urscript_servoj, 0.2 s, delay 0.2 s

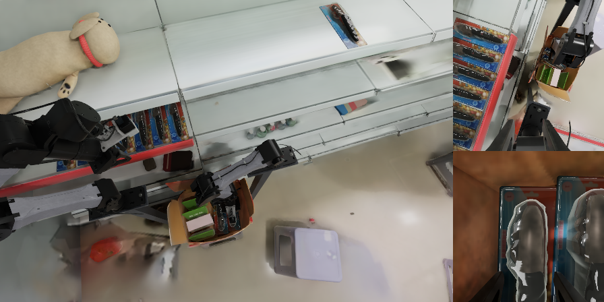R joints 98 201 76 40 -24 -74, -96 -118 -427, -41 2 -91, 12 99 -3, 53. L joints -69 49 75 -90 1 1, 55 162 271, 15 -40 -90, -94 -34 0, 30. Camera -233 -52 816, 37 -10 -92, -27 -96 0
servoj([1.7108, 3.5029, 1.3333, 0.6927, -0.4172, -1.2983]) # right
rq_move(107) # right
servoj([-1.2006, 0.8543, 1.3142, -1.5738, 0.0199, 0.0256]) # left
rq_move(171) # left

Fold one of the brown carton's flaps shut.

servoj([1.7141, 3.4878, 1.3080, 0.7068, -0.4142, -1.2951]) # right
rq_move(106) # right
rq_move(172) # left
